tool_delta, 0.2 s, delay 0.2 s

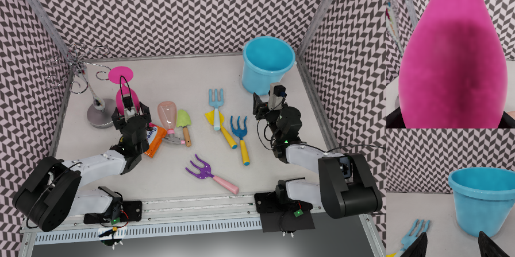R 253 699 527, -21 9 97, 98 4 21, 60. L -240 703 476, -35 15 92, 93 8 35, 81. Camera 874, -1 88 48, 100 1 0

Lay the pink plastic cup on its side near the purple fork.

R534441493531499497499 L514542491472502502490
